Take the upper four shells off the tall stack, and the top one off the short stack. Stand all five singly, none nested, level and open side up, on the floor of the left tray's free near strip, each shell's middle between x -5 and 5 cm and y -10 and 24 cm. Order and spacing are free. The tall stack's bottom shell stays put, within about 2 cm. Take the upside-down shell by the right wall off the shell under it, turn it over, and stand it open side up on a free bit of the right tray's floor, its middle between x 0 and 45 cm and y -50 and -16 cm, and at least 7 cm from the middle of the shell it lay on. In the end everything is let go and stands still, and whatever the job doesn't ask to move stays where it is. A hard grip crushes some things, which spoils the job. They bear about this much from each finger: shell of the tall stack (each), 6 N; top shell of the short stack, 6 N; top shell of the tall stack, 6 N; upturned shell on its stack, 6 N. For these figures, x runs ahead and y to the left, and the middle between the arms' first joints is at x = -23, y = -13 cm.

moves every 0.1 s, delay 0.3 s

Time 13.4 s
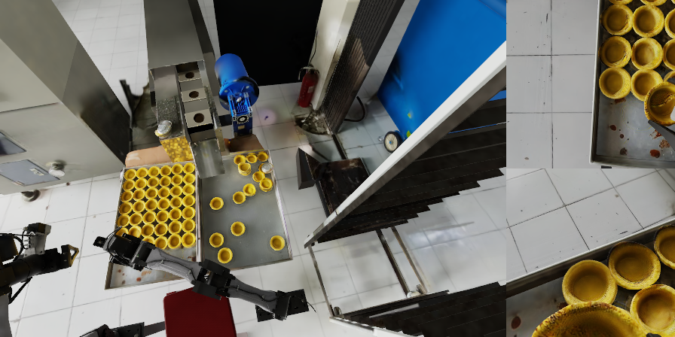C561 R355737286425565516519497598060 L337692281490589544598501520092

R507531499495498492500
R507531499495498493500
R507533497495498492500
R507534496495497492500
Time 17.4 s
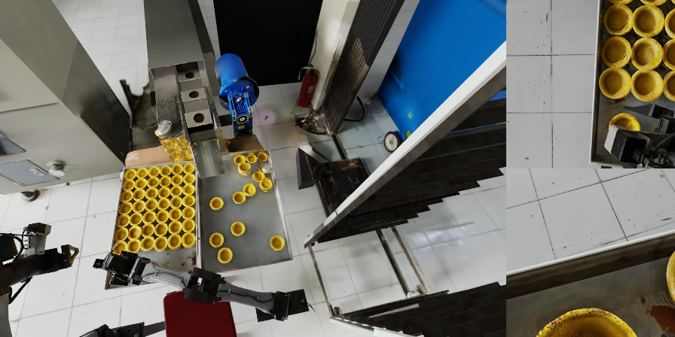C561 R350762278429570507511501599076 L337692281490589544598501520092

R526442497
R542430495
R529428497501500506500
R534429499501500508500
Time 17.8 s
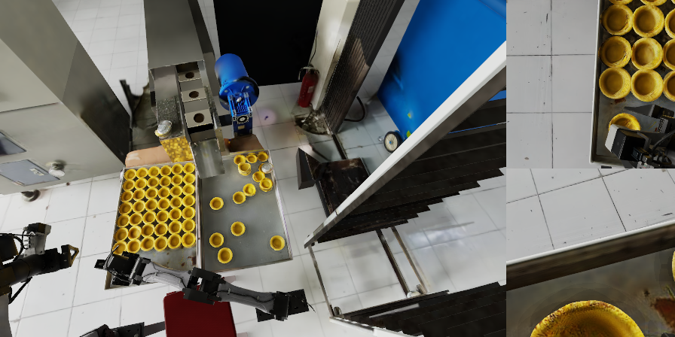C561 R355763277433574506511502599076 L337692281490589544598501520092

R528445502502500508500
R532464501501500504500
R523468502501500505500
R518470501501500506500
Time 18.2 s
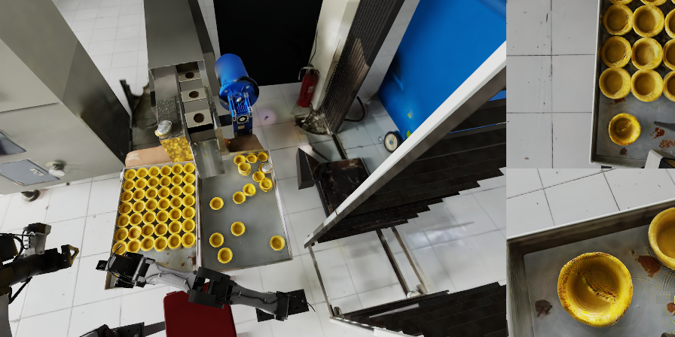C561 R366748275432573506510501599076 L337692281490589544598501520092

R515469500501500506500
R513467500501500506500
R511466501501500506500
R511467501501500506500
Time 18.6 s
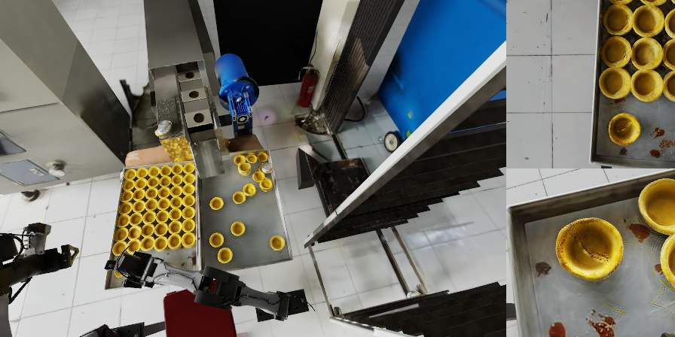C561 R373748274433574506511501599076 L337692281490589544598501520092

R512470501500500506500
R512472501500500505500
R510472501500500505500
R506472501500500506500
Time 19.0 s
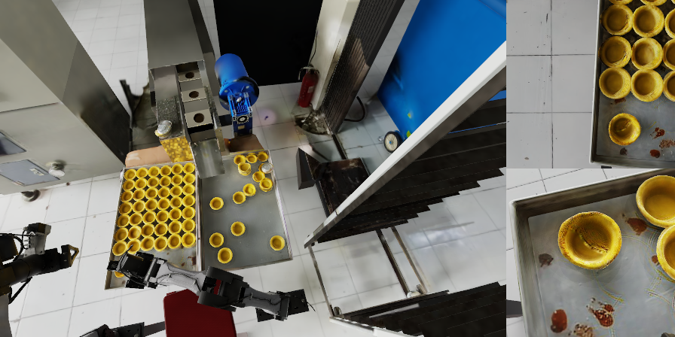C561 R376746274433573507511501599076 L337692281490589544598501520092

R505473500500500506500
R504473500500500505500
R504473500500499505500
R504473500500500505500
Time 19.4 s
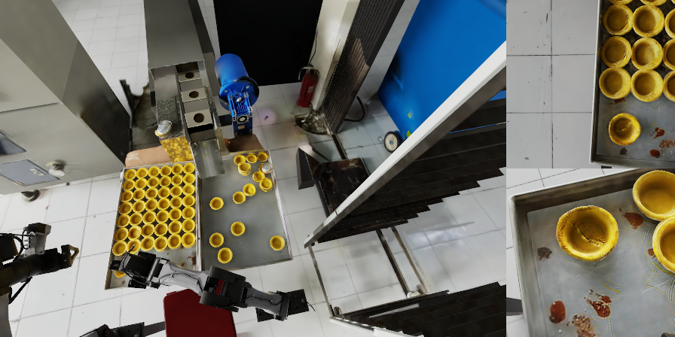C561 R377745274432573507511500599076 L337692281490589544598501520092

R504476500500499504500
R502482499500499503500
R501493499
R501502499
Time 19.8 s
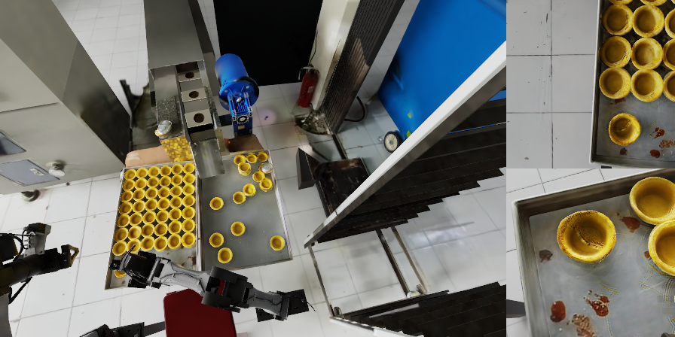C561 R377740275430571507511500599076 L337692281490589544598501520092

R501505499
R501505499
R501505500
R501505500
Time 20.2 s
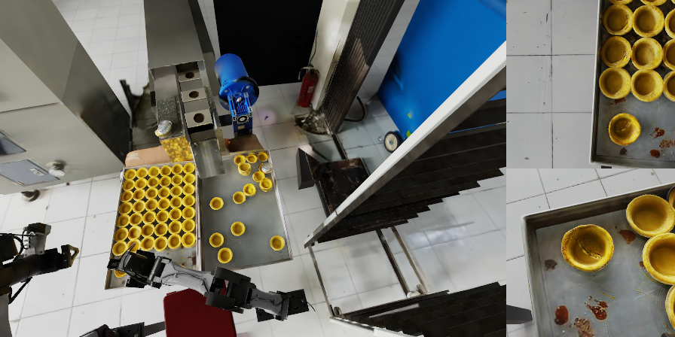C561 R377737275428569507510501599076 L337692281490589544598501520092

R501504500
R501504500
R501504500
R501504500
R501504500
R502504507500502499500
R507504527500507499500
R516504558499513498500
R528504592499521498500
R544504620499528498500
R561504635499533497500
R545504592498524497500
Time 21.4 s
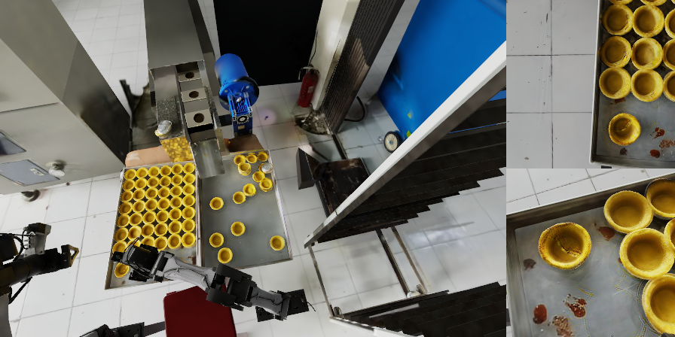C561 R381738289430570514520501598076 L337692281490589544598501520092

R557504593498526497500
R574504601498530497500
R603507619497537496500
R585508594497531497500
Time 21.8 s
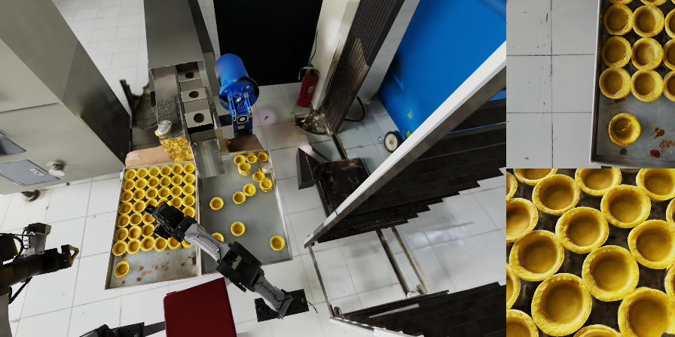C561 R401737328437570534548501588076 L337692281490589544598501520092

R597510588497532496500
R601513574496531496500
R615512572495533497500
R590511554496526497500
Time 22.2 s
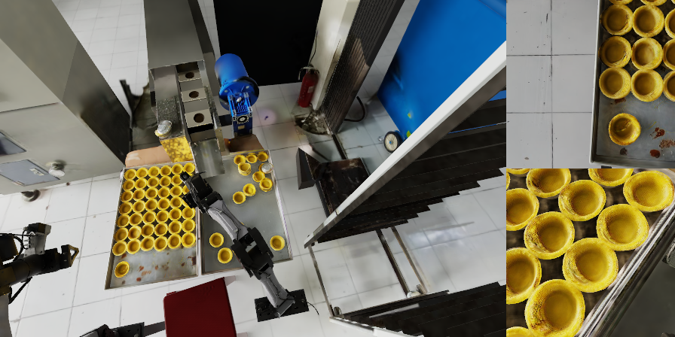C561 R433736361453570553575501566076 L337692281490589544598501520092

R592511545496526497500
R579511532496523497500
R569512525496520497500
R557511520496517498500
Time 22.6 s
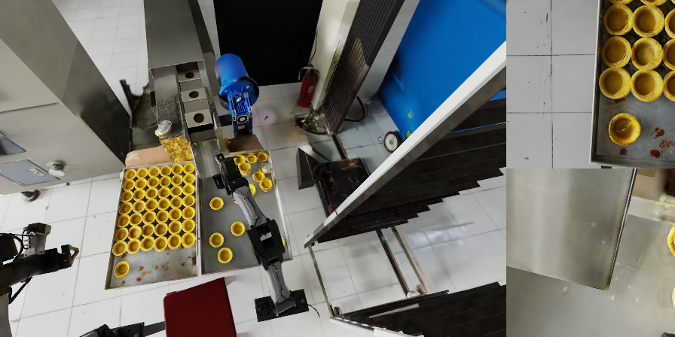C561 R469736381471572563591502540076 L337692281490589544598501520092

R536511513496512498500
R513510506497507498500
R500510502497504498500
R497510501497503498500
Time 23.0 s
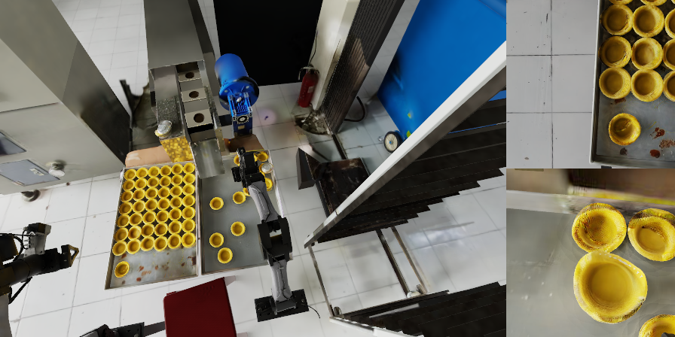C561 R487736387480573566596502527076 L337692281490589544598501520092

R497511501497503498500
R497510501497503498500
R497509500498503498500
R499506499498502499500
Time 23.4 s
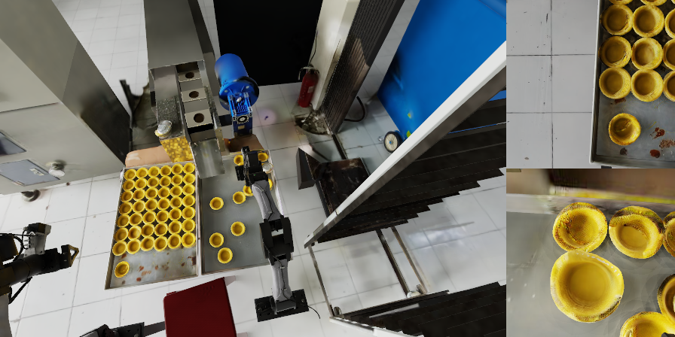C561 R487737387481573565596502526076 L337692281490589544598501520092

R500502500
R502500501
R501499501
hold
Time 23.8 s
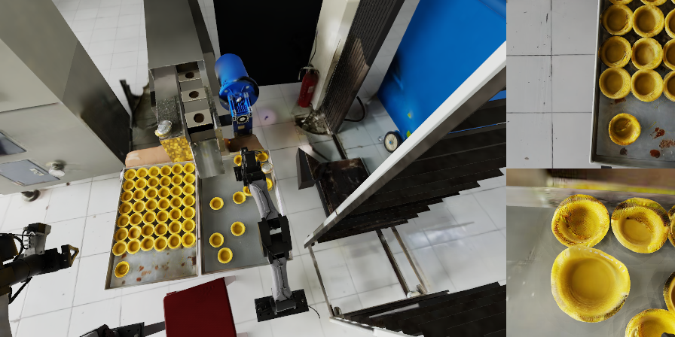C561 R486739387483575564597501524076 L337692281490589544598501520092

hold
R498509510
R497516517
R497517517
R497518514
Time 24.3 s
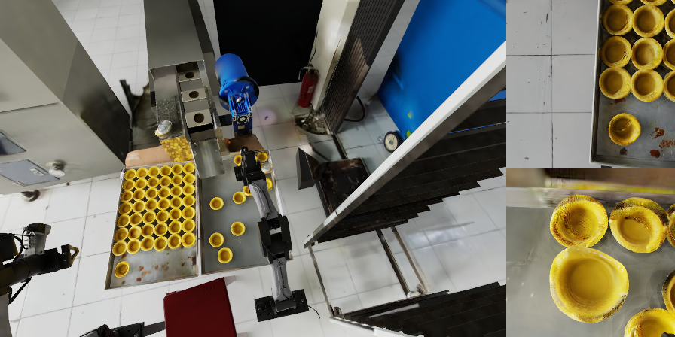C561 R486739388483575564597501524076 L337692281490589544598501520092

R497512514
R497507515
R498505511
R498506509
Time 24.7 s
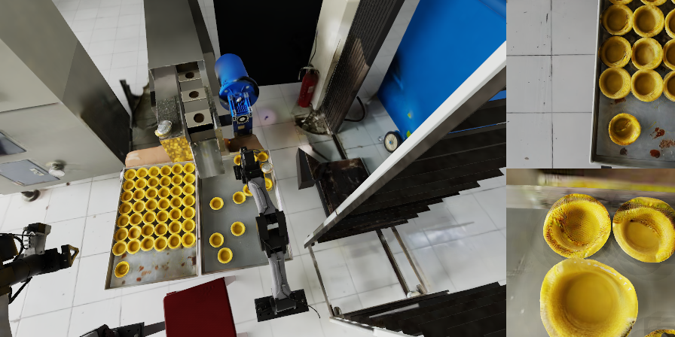C561 R485746393484576563597501524076 L337692281490589544598501520092

R498505508
R498505509
R498506508
R499505506
